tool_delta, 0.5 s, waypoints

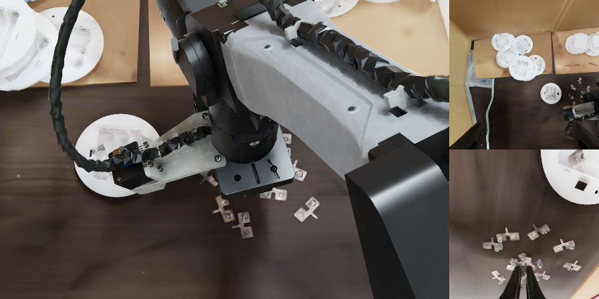R 23 668 250, 1 100 -1, -26 1 97, 9. L -199 388 280, -2 87 50, 100 3 0, 93. Camera 712, 1 93 38, 100 -1 0

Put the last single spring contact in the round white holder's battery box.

R543532500499501545495 L500500500
